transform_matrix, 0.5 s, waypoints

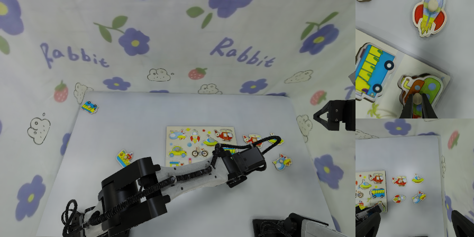R 277 -356 303, 47 -1 -88, -2 -100 0, 94. L 194 -151 25, 18 -33 -93, -88 -48 1, 12. Camera 56 50 678, 48 1 -88, 3 -100 0
right matrix: 0.881 -0.022 0.473 0.277 -0.021 -1.000 -0.006 -0.356 0.473 -0.004 -0.881 0.303; gripper: 0.094
left matrix: 0.444 -0.878 0.175 0.194 -0.813 -0.478 -0.333 -0.151 0.376 0.005 -0.927 0.025; gripper: 0.012

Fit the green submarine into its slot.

right matrix: 0.880 -0.022 0.474 0.277 -0.021 -1.000 -0.006 -0.356 0.474 -0.004 -0.881 0.303
left matrix: 0.445 -0.876 0.185 0.197 -0.810 -0.482 -0.334 -0.150 0.382 -0.001 -0.924 0.026; gripper: 0.000
